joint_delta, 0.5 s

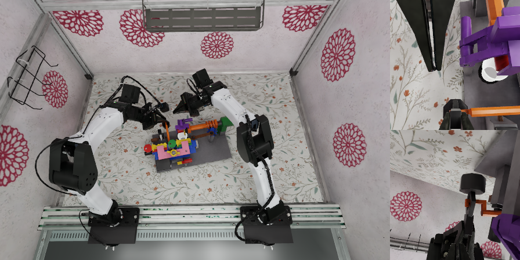R joints 27 134 116 -45 -52 104, 416 54 146, -10 82 -56, -92 -30 -26, 0. L joints -13 105 76 -36 36 62, 387 114 133, 21 -64 -73, -98 -17 -13, 10. Camera -42 -35 905, 44 1 -90, -1 -100 -2

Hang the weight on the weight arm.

L497496495513493491490
